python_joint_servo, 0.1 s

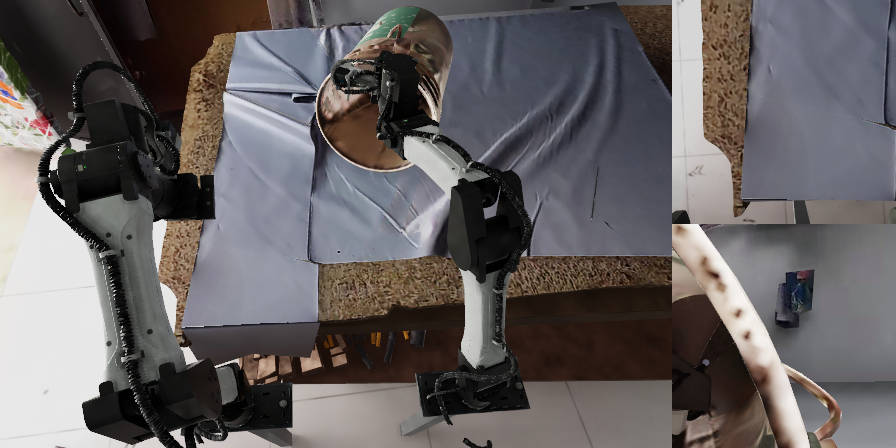R joints 15 121 101 16 17 -85, 631 -110 313, 100 -3 -6, 6 -7 100, 14. L joints 14 77 98 -84 7 12, 274 276 312, 47 -1 -88, 0 -100 1, 94. Camera -117 46 853, 53 -4 -85, -7 -100 0
right.servo_j([0.263, 2.108, 1.766, 0.281, 0.293, -1.486])
right.gripper.move(0.014)
left.servo_j([0.240, 1.339, 1.709, -1.464, 0.119, 0.210])
left.gripper.move(0.094)

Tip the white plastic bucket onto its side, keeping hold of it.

right.servo_j([0.241, 2.187, 1.816, 0.363, 0.225, -1.411])
right.gripper.move(0.000)
